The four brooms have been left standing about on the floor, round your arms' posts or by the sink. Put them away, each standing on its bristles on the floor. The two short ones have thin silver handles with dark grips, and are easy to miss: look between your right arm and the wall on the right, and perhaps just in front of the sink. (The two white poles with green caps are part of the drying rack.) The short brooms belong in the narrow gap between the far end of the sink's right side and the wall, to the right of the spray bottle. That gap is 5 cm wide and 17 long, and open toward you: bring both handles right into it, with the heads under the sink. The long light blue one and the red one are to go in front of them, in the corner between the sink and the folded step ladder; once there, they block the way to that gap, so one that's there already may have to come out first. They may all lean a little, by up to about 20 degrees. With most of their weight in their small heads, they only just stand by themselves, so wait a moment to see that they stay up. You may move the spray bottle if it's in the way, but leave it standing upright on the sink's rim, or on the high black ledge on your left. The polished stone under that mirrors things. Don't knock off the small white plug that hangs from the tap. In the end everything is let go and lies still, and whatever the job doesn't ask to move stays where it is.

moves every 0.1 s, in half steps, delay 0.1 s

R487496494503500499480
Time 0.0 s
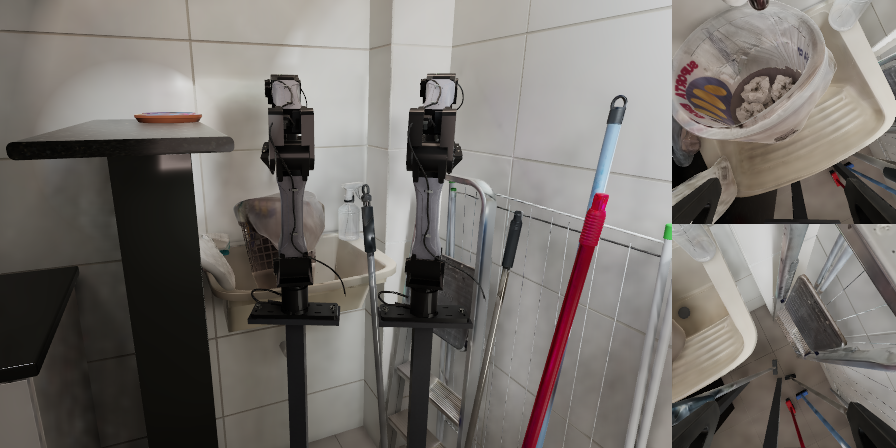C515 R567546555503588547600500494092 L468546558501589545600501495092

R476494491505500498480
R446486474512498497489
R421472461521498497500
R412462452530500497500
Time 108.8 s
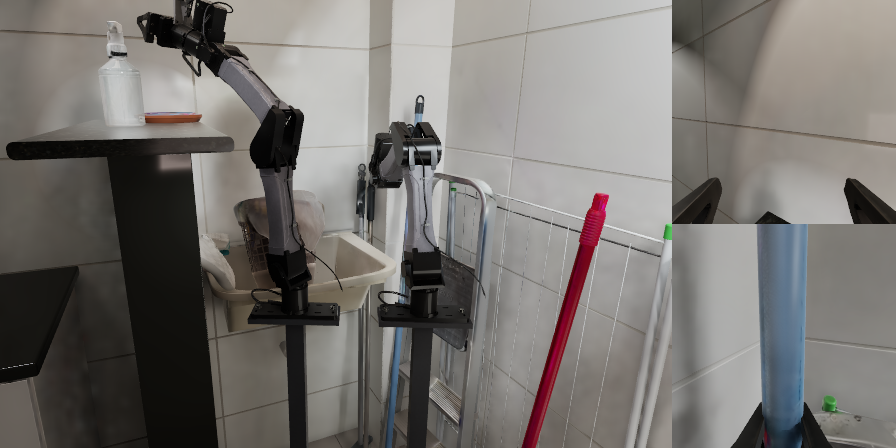C515 R568537610572483567568498427021 L388450550424463553557501582092

R509528566489498504490
R509528560489500504490
R507526554489500504490
R505524545491500505490
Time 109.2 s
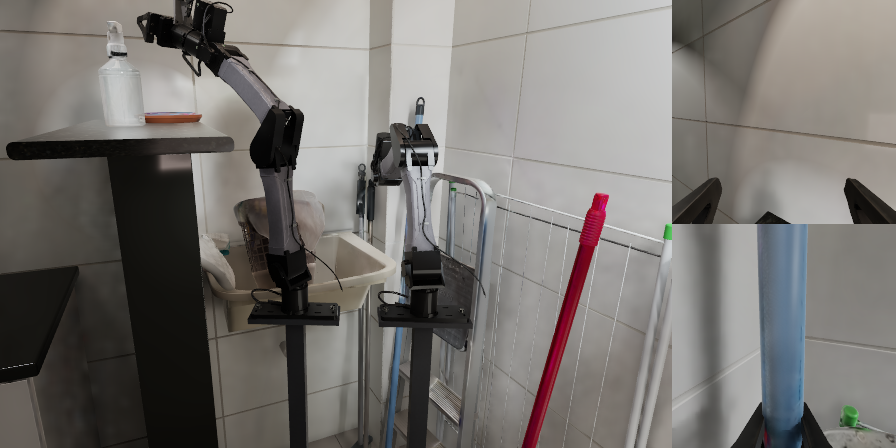C515 R570538618572485568569496427021 L388450550424463553557501582092

R503524537491500505490
R502522529492500503490
R500522522492500503490
R500520518492500503490
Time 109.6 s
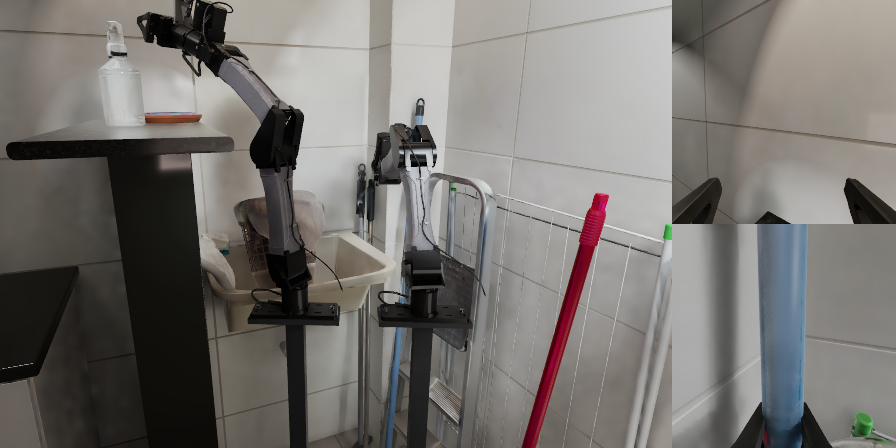C515 R570539621571486569569496428021 L388450550424463553557501582092

R500520518494500504490
R499520515494502504490
R499520515492502503490
R499520511494502504490
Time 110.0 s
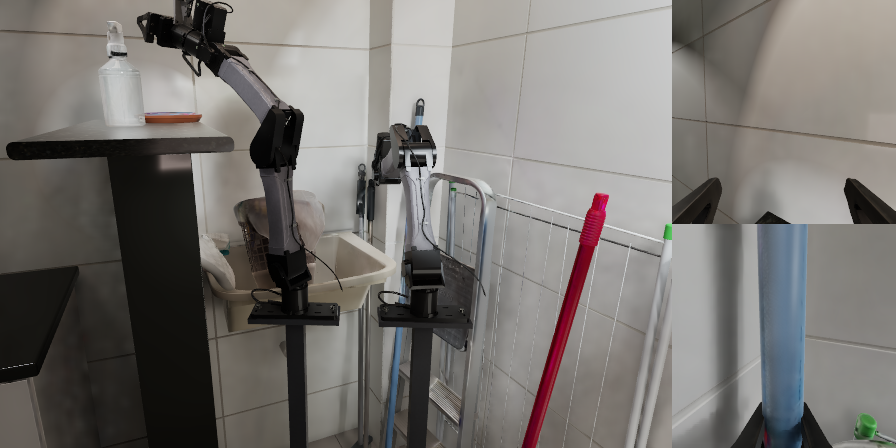C515 R570539623571486569570496428021 L388450550424463553557501582092

R501518507494502504490
R501518503495502502490
R501516503
R502516501
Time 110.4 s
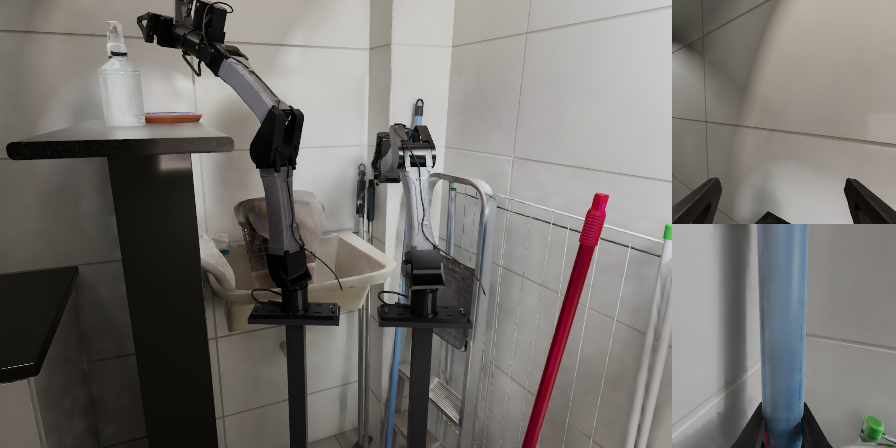C515 R570539624570487570570495429021 L388450550424463553557501582092

R502516501
R502516501
R502516501
R503514499497502501524
R501514498497502501524
R500514500496502500520
R500490496
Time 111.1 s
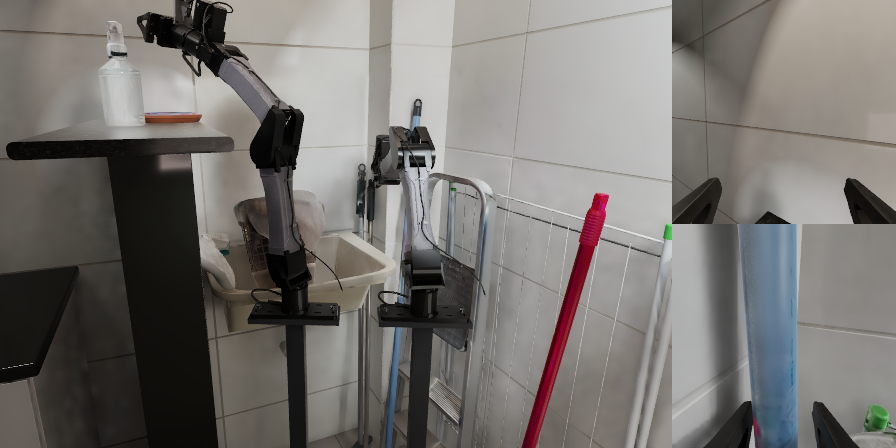C515 R570544625572491569569496428043 L388450550424463553557501582092

R500472491501500494500
R498470490503500493500
R497470492503498493500
R499470493504500495500
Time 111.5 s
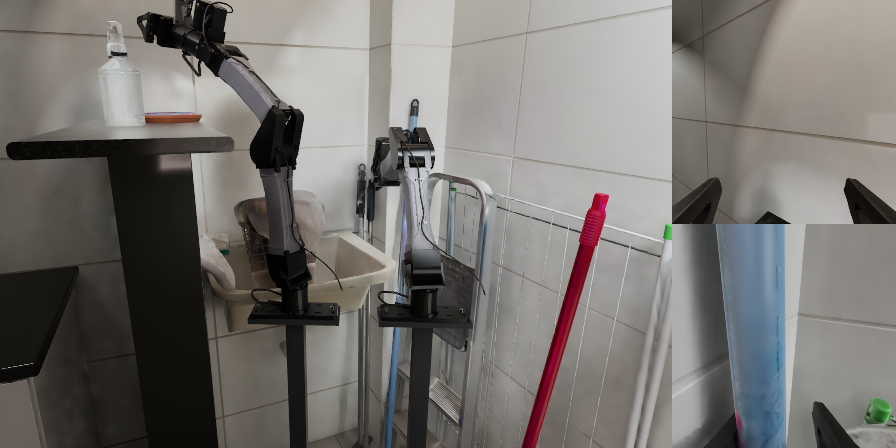C515 R570545625572492569569494428043 L388450550424463553557501582092

R500468491506500496500
R500470491507500499500
R502472492509500500500
R501476494508500502500
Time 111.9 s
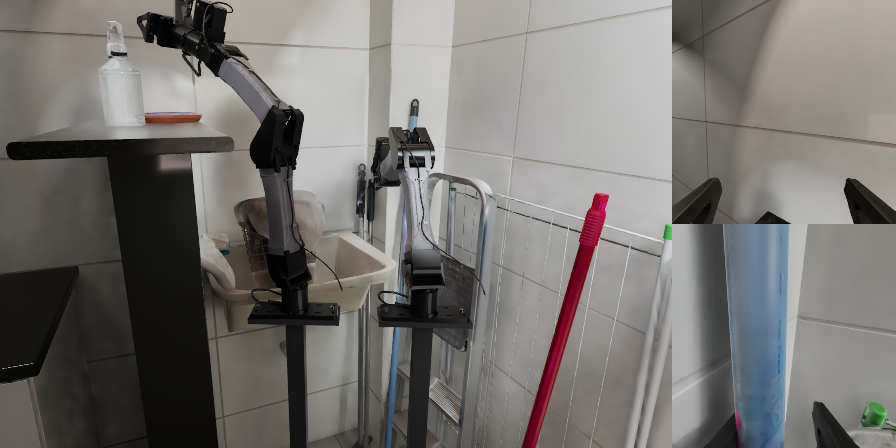C515 R570544624572491569568492427043 L388450550424463553557501582092

R500486496
R500494500
hold
hold
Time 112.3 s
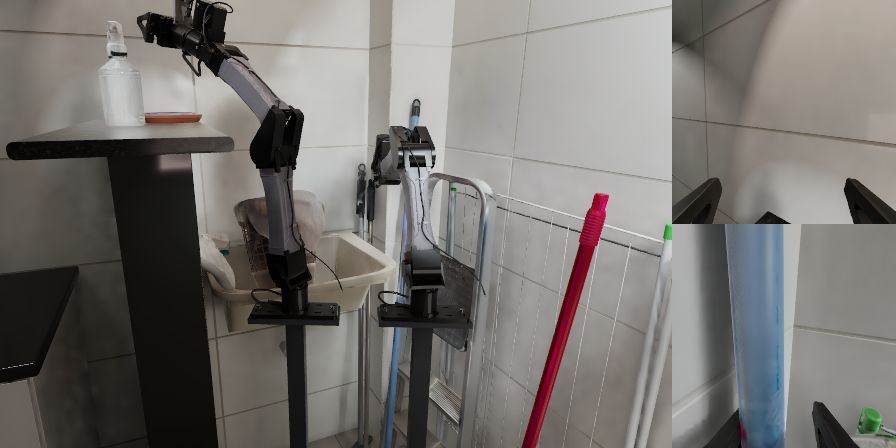C515 R571541624572489569568495427043 L388450550424463553557501582092

hold
R496502498500500500515
R491502496500500500515
R484504486500500500508
R478506476
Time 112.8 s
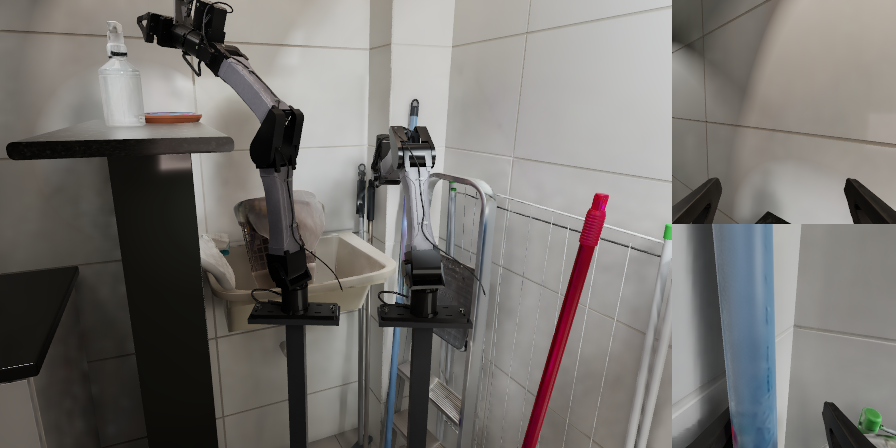C515 R570541623572489569568495427058 L388450550424463553557501582092

R466508469
R457508464
R467504438498506504514
R482502412497512507514
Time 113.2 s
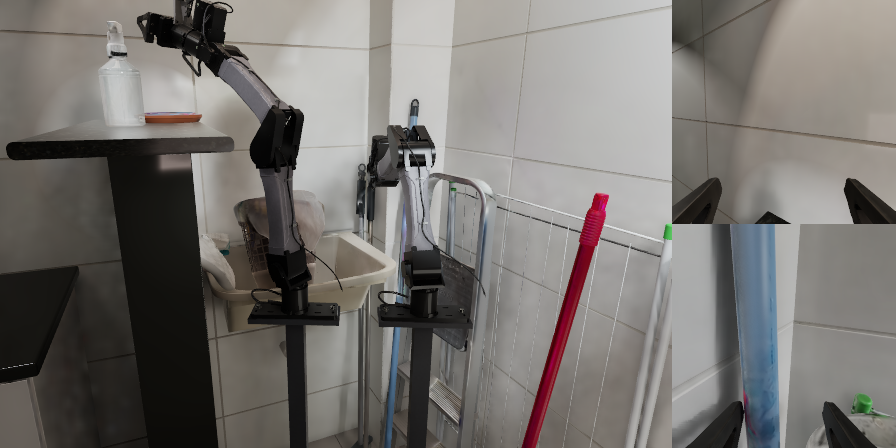C515 R566542619571489569569495428061 L388450550424463553557501582092

R520494383495522511508
R548490370496530514500
R571498368495536515500
R581514372490538515500
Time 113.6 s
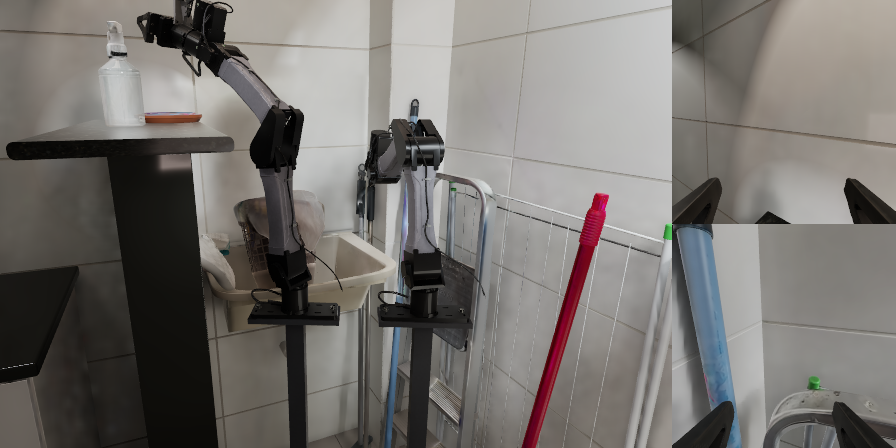C515 R568537600578491562562500422072 L388450550424463553557501582092

R587530377487538514500
R593538378483540512500
R590540379484538510500
R587540377484538510500
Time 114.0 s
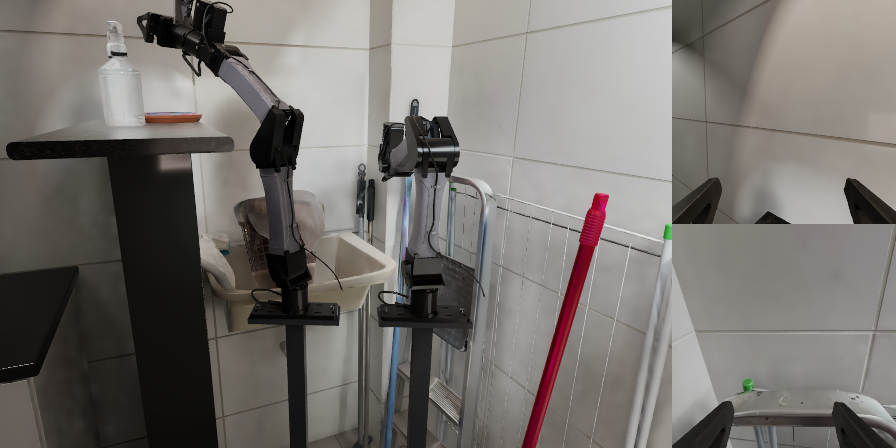C515 R581535579588497547547506412072 L388450550424463553557501582092

R585540377484538510500
R581540377482538509500
R577542375482538509500
R575546374480538508500
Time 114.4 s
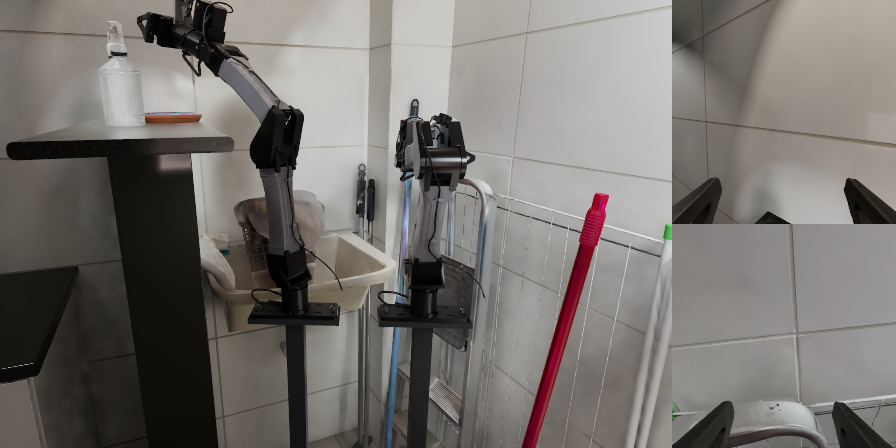C515 R595534558596501529528509405072 L388450550424463553557501582092

R570546371481540511500
R566546370481542511500
R556546367481544511500
R552546363481546513500
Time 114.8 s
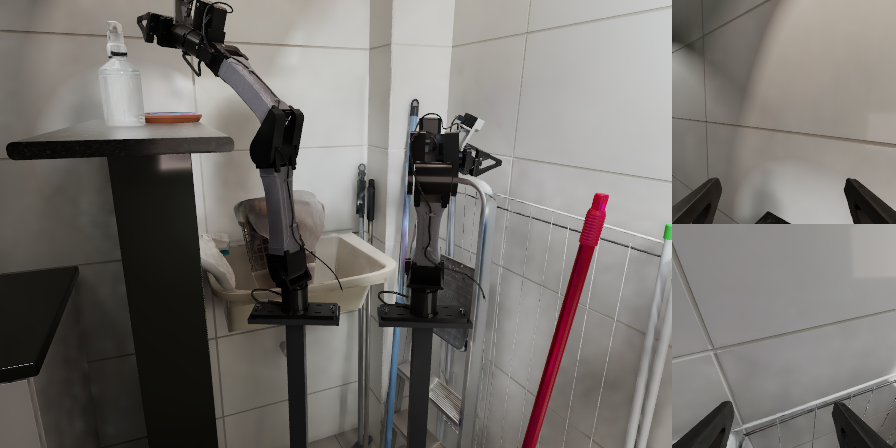C515 R606534536600504507507511401072 L388450550424463553557501582092

R542546360482548516500
R536544358482550516500
R525538359483550516500
R518532360486552516500
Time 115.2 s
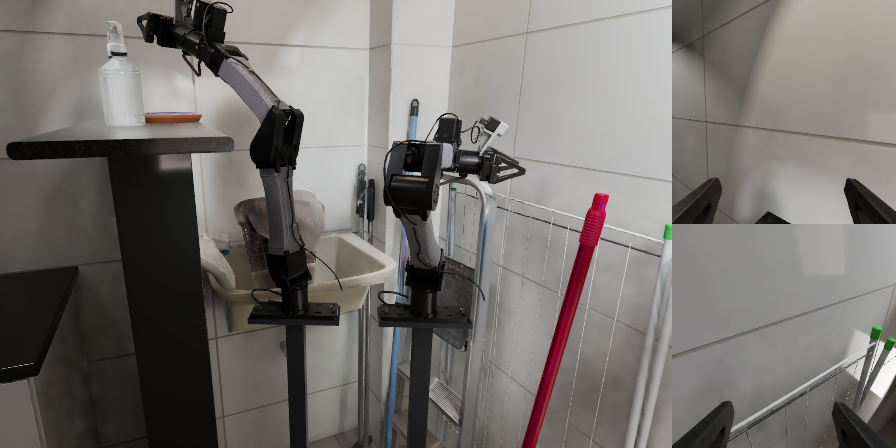C515 R614537512598509481480509402072 L388450550424463553557501582092

R508528367488550516500
R503522368490552515500
R496514374492550516500
R491510379495550515500
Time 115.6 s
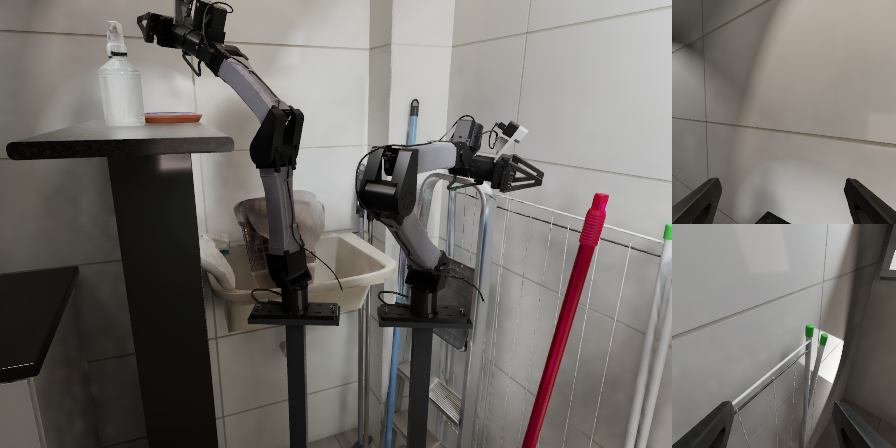C515 R615540489587513453452505412072 L388450550424463553557501582092

R488510386498548519500
R483512390500546520500
R481514396500546520500
R479516399501546521500
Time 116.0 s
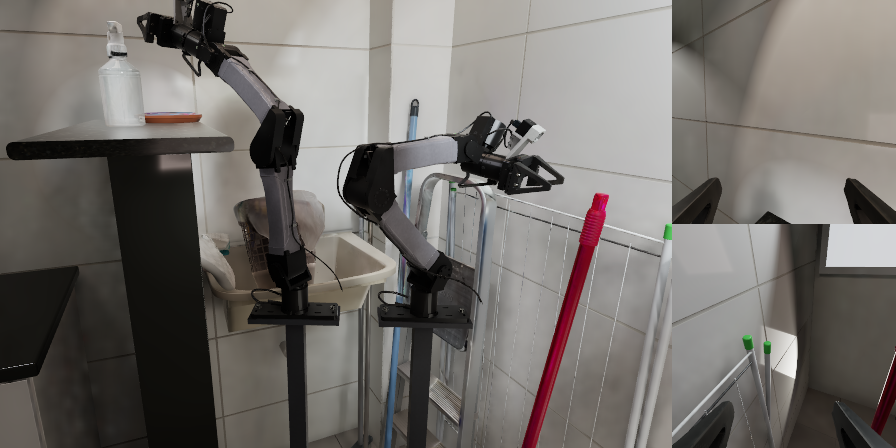C515 R612539469569516430428505430072 L388450550424463553557501582092

R479518404502546523500
R480516406504546524500
R477516407505546522500
R475516408505546522500
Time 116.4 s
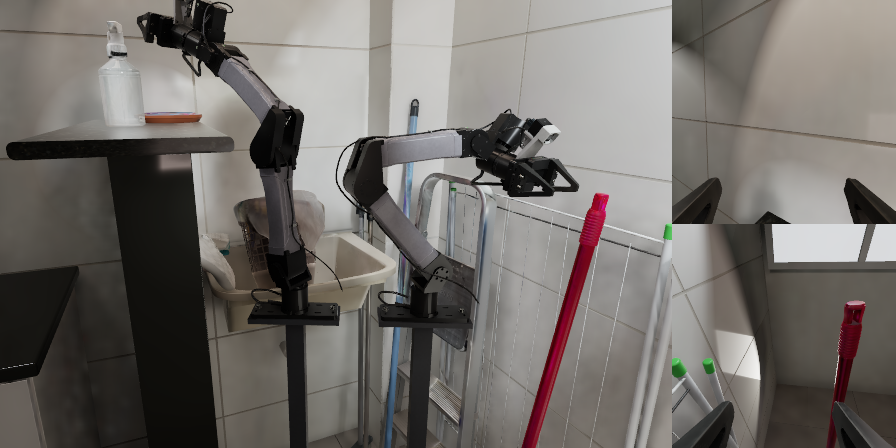C515 R607539452546521414411502454072 L388450550424463553557501582092

R473516412508544521500
R473514416508542521500
R482514436508532517500
R487516454506522516500
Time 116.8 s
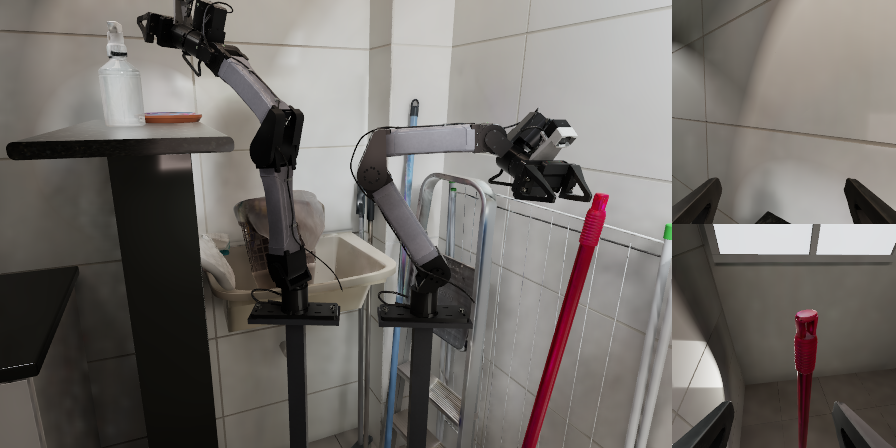C515 R603540437520526406403496478072 L388450550424463553557501582092

R493512477506512512500
R499510488504506511500
R504508495502502510500
R502510496502502510500
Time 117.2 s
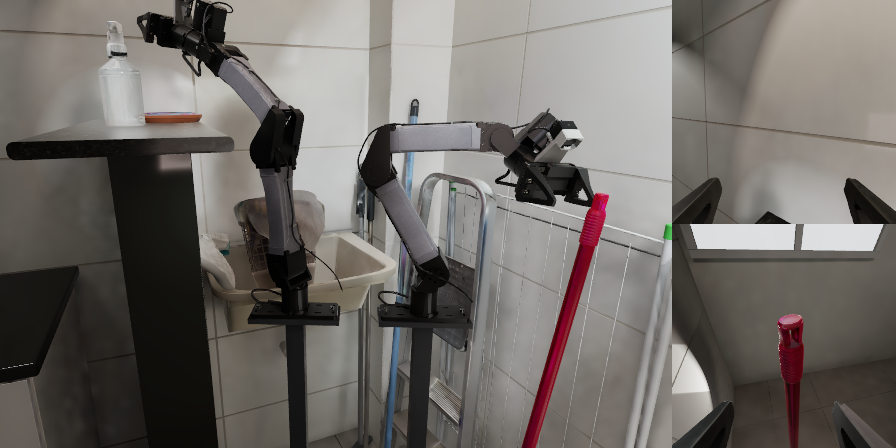C515 R601541433514528405401495484072 L388450550424463553557501582092

R502510496502502510500
R502510496502502510500
R502508496502502510500
R501506498502502505500
hold
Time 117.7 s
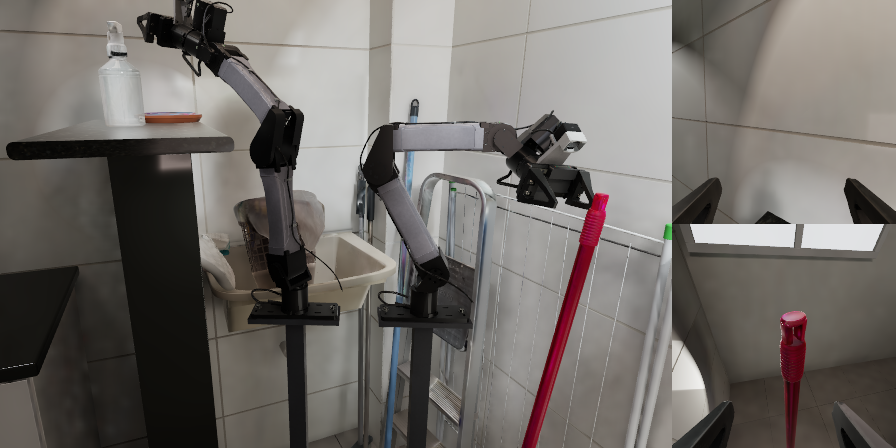C515 R602542433512529405402491484072 L388450550424463553557501582092

hold
hold
hold
hold
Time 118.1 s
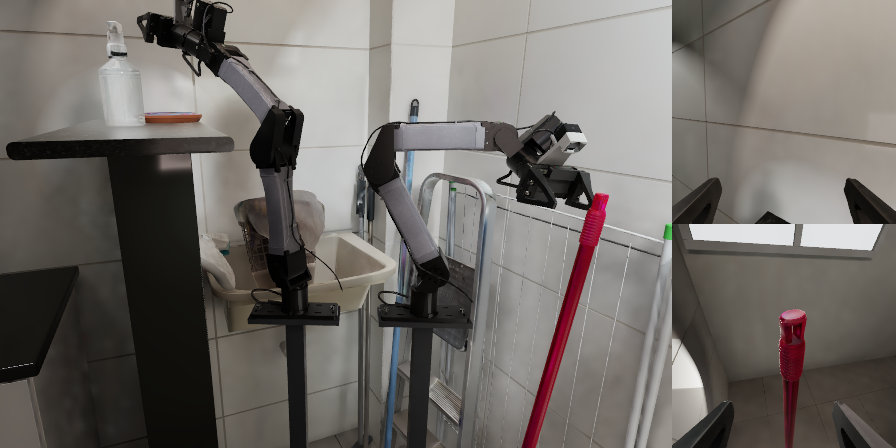C515 R601542433512530405402490485072 L388450550424463553557501582092

R500500491
R501502485
R503508466
R509512449497498501500
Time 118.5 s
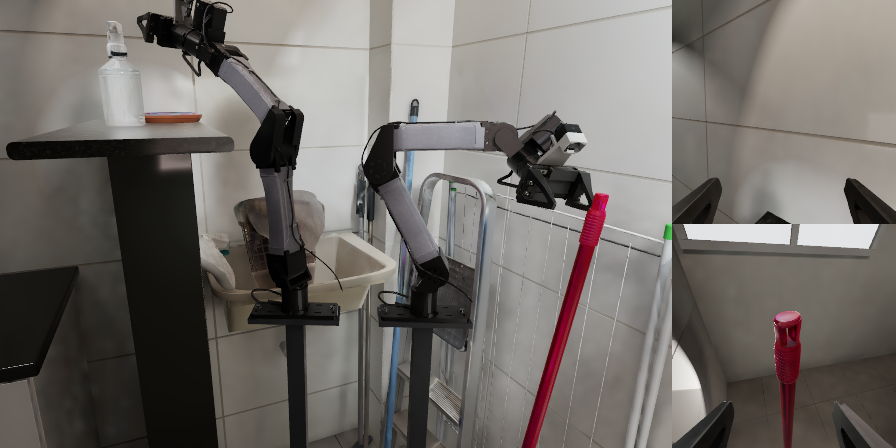C515 R601542431510530405401491487072 L388450550424463553557501582092

R509520434497498501500
R515522427
R522516435496492498500
R527514444496490500500
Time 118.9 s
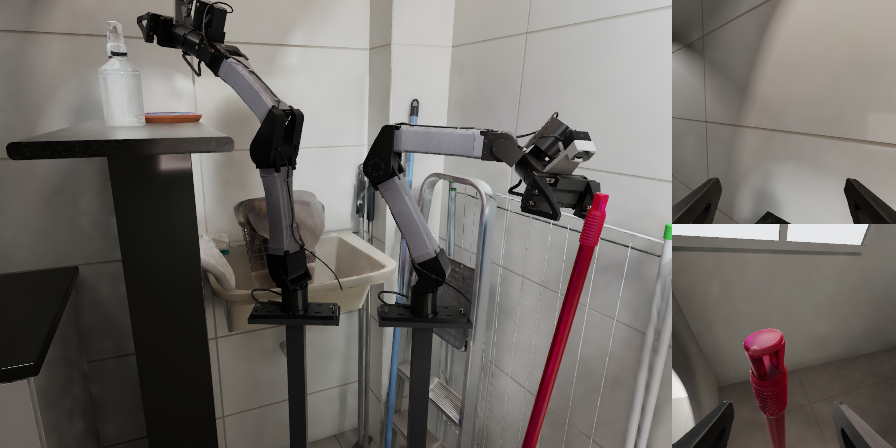C515 R598545420505531405401490492072 L388450550424463553557501582092

R531512464496488500500
R526510477496488500500
R520506490496490498493
R516506494498492499493
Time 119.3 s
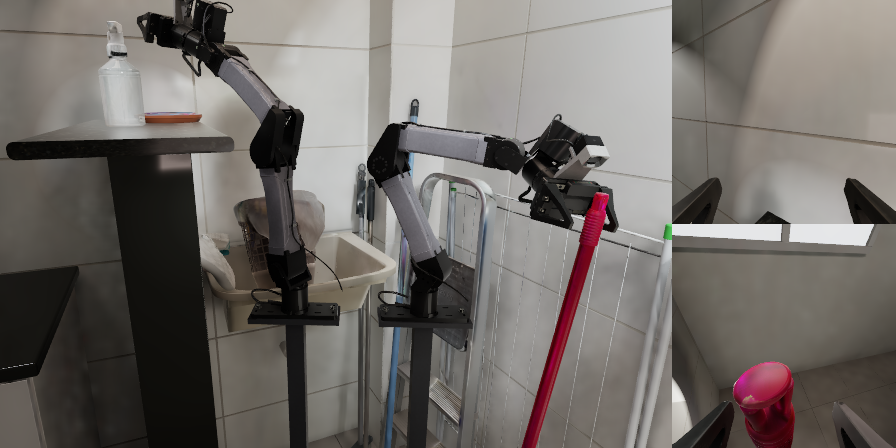C515 R600546414506530405401490490070 L388450550424463553557501582092

R512508497497494501495
R512508497
R512508499
R510508498
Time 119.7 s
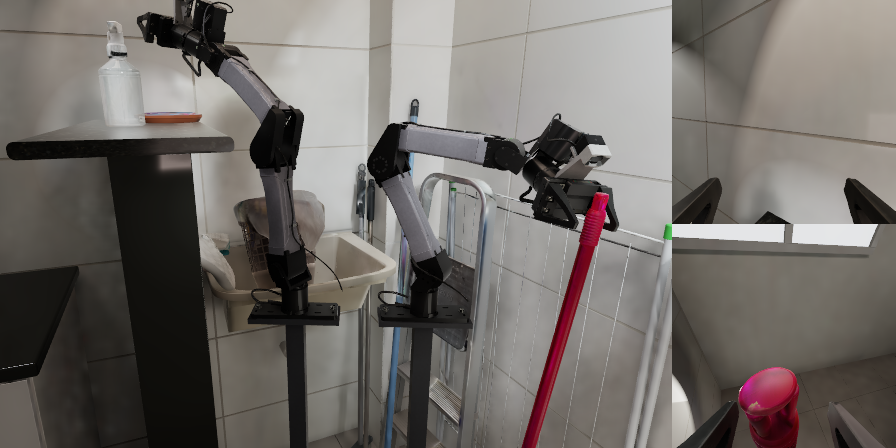C515 R601546414507530405401491489065 L388450550424463553557501582092

R510508498497496501491
R507504499498496499491
R504500500498498499487
R502498501500500500492
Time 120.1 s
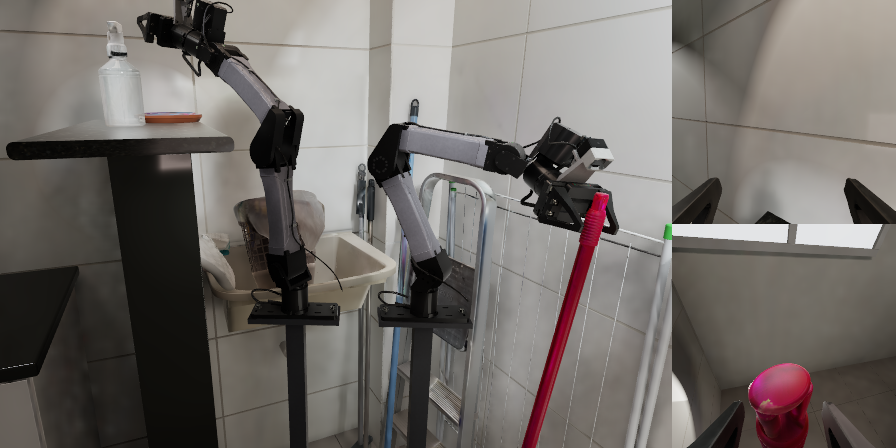C515 R602547414509529405401490488055 L388450550424463553557501582092

R500500500500500500460
R499500502500500500460
R499500502500500500468
R499500502500500500474
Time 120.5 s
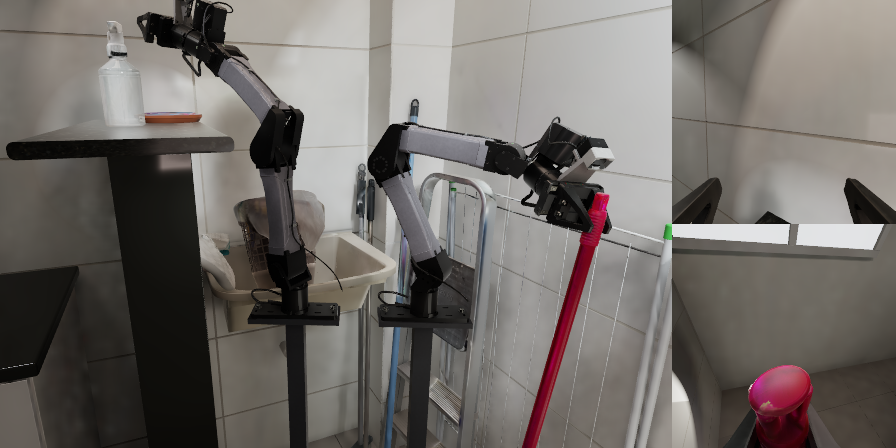C515 R602547413509529405401490487027 L388450550424463553557501582092

R499500502500500500474
R500500500500500500474
R489498504
R480498506501500498490
R454494513500500496490
R432490518499500493490
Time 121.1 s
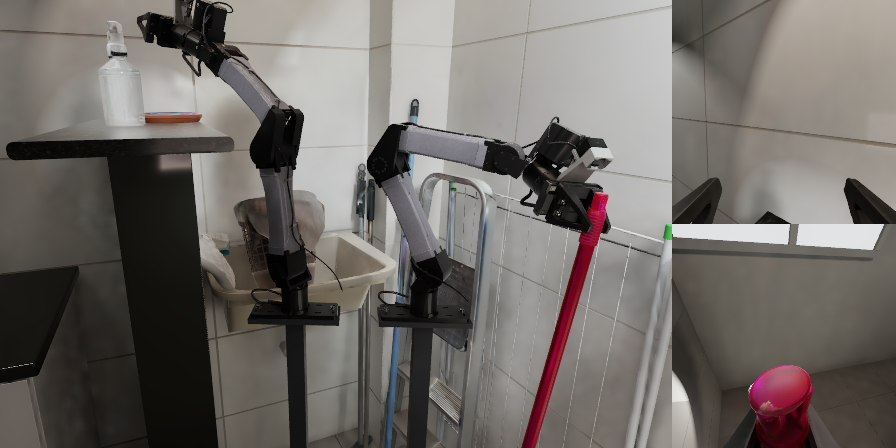C515 R601547414510529405401490487027 L388450550424463553557501582092

R416488522499500493490
R417486525499500493490
R445468518
R470450512
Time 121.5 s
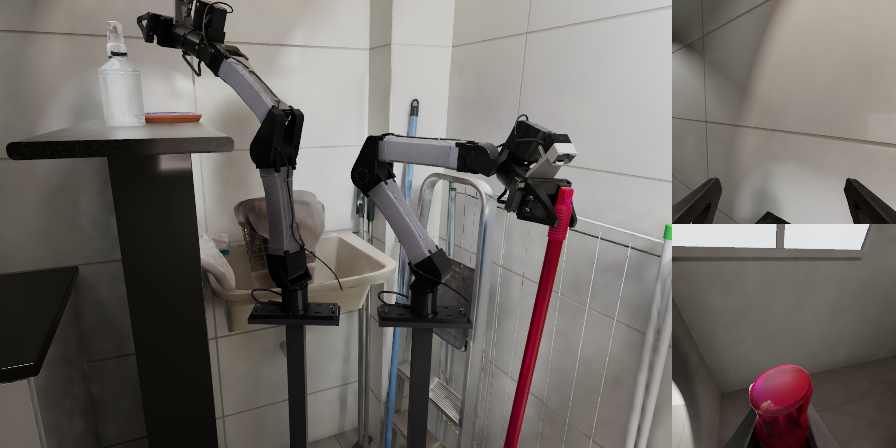C515 R588545417509527404401494489027 L388450550424463553557501582092

R490438506
R491426505
R489430504495502496490
R488440503494502495490
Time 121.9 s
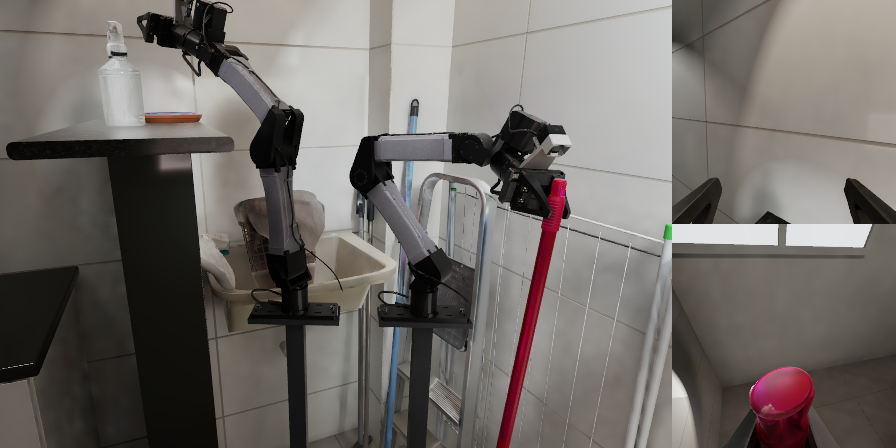C515 R587542418511530405401493486027 L388450550424463553557501582092

R488448501494504493490
R488452501493504492490
R491452500493504492490
R489452499491504491490
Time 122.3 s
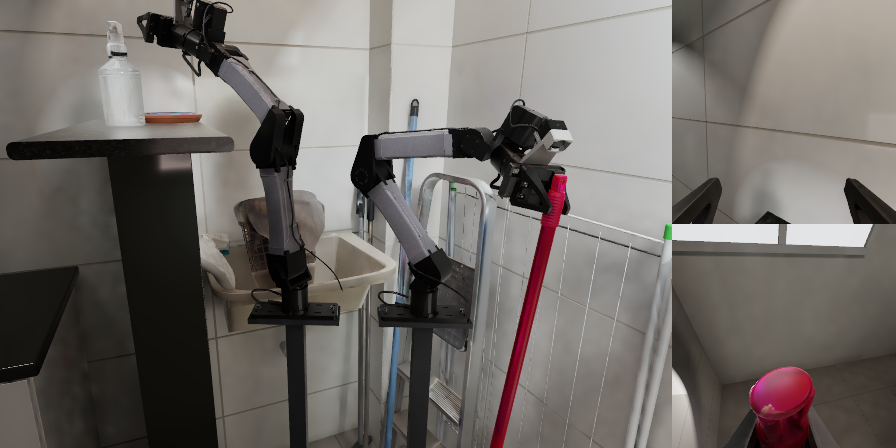C515 R587541418511532406401492486027 L388450550424463553557501582092

R491452500491504491490
R489450499491504491490
R491454500491504491490
R492466498491502491490
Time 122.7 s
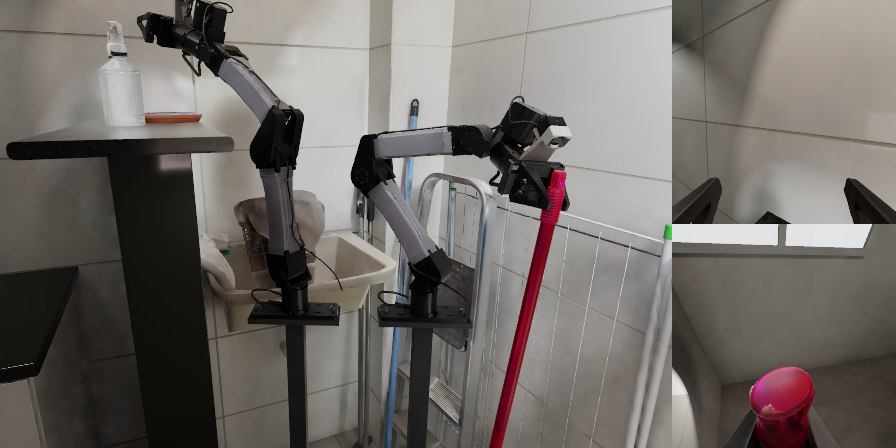C515 R587538418511531406401492486027 L388450550424463553557501582092

R495478497494502495490
R495488497495502496490
R496492500
R495496502
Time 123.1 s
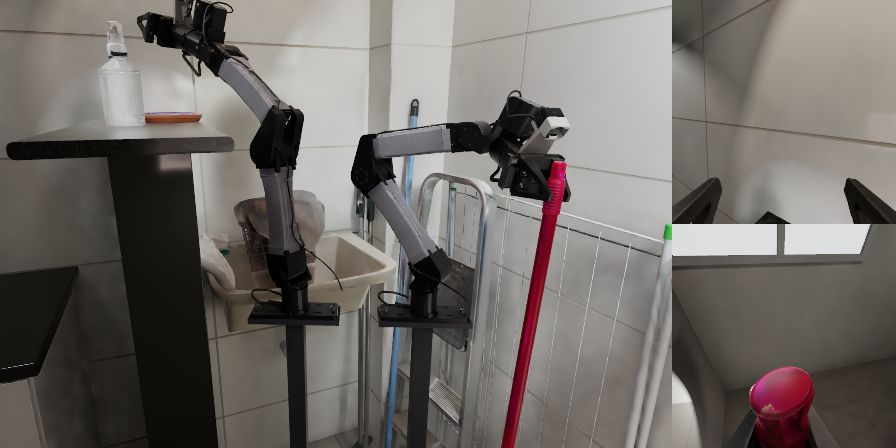C515 R587535418512529405401495487027 L388450550424463553557501582092

R496496500
R496496500
hold
hold
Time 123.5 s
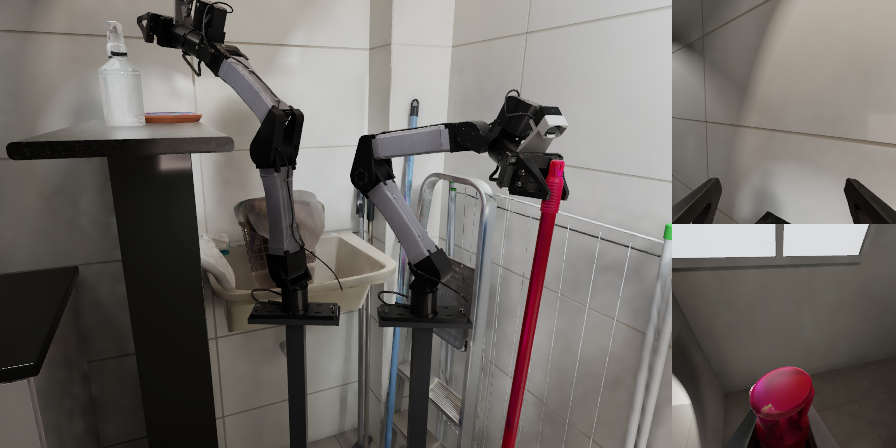C515 R586535418511528405401495487027 L388450550424463553557501582092

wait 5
R503500504
R505500509500498500490
R510500520500494500490
R514500531501490498490
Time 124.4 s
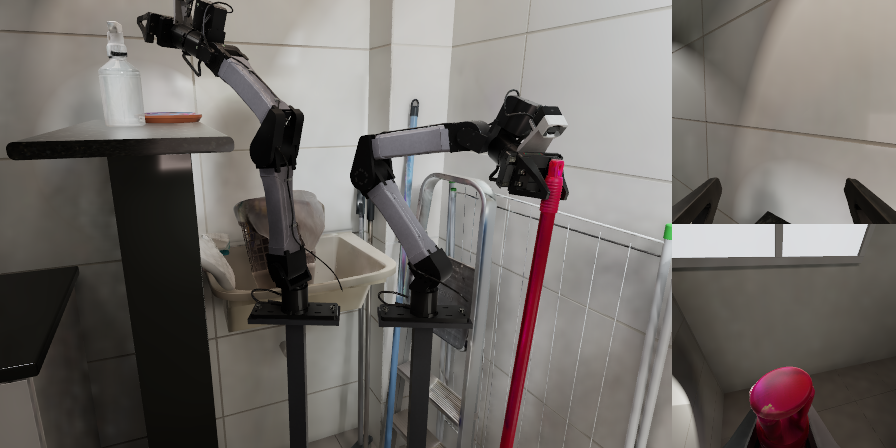C515 R586534418511528404401495487027 L388450550424463553557501582092

R521502545501484498490
R523504553503480499490
R525510563504478500490
R527514570507476499490
